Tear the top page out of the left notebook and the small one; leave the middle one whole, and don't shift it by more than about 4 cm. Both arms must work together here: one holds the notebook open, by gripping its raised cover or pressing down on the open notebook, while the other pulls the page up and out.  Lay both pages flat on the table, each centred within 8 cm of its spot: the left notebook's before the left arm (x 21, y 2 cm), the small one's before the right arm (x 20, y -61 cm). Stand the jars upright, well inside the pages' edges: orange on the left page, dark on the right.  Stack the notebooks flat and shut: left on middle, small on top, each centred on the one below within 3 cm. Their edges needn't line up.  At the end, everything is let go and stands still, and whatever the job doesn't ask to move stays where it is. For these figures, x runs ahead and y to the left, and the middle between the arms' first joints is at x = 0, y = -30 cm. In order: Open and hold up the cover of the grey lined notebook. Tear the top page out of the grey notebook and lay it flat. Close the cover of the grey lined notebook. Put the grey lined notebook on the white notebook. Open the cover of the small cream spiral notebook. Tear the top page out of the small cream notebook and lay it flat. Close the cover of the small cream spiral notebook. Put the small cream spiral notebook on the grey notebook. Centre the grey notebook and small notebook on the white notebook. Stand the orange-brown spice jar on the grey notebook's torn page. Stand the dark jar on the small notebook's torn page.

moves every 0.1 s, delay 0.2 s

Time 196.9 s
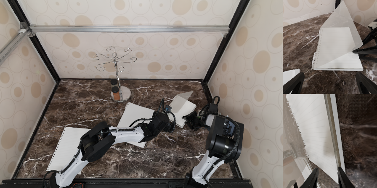C550 R571713374457574551546567442036 L544702372551545574582500443093

R498505500
R498505499
R498506499
R498506499
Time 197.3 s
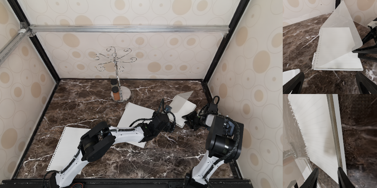C550 R571713374457574551546567442036 L544702372551545574582500443093

R498506498
R499505498
R500504498
R501503499
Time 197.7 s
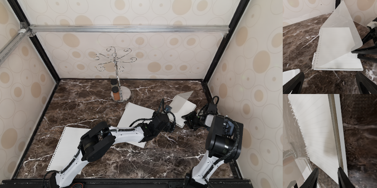C550 R570714374457574552546567442036 L544702372551545574582500443093

R500503499
R500502499
hold
hold
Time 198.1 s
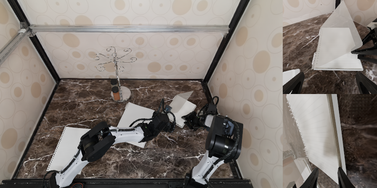C550 R570714374458575552547567442036 L544702372551545574582500443093

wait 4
R501499498
R503499497
R503499496500499501506
R504499495500499501506
R502499496500499501513
R502498496500499501510
R501498497500499501505
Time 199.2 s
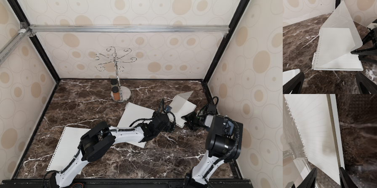C550 R570715374458575551547566441046 L544702372551545574582500443093

R501498497
R502498497
R501498497
R500498499
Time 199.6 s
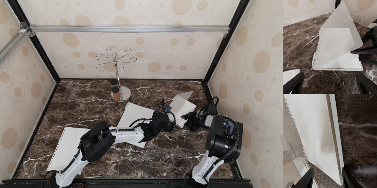C550 R570715374458575551547566442051 L544702372551545574582500443093

R498498501
R497498503
R496498504
R496498505
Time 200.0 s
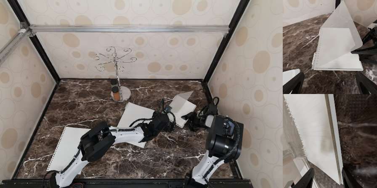C550 R570715373457575551547566442051 L544702372551545574582500443093

R497498506
R497498506
R497498506
R497498506
R497498506
R497498506500501500491
R499498505501501500491
R501498504501501499490
R502498504501501499495
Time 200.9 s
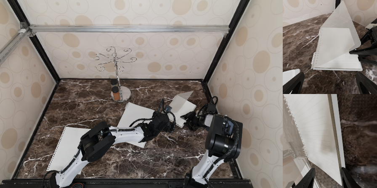C550 R569715374456575550546566441043 L544702372551545574582500443093

R502498505501500499493
R501498505502500499495
R501498504
hold
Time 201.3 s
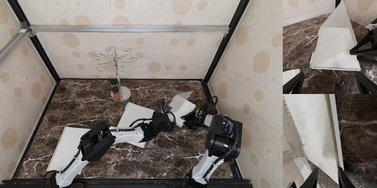C550 R569714375456575550546566441034 L544702372551545574582500443093

hold
hold
R500500500500500499495
R500500500500500499495
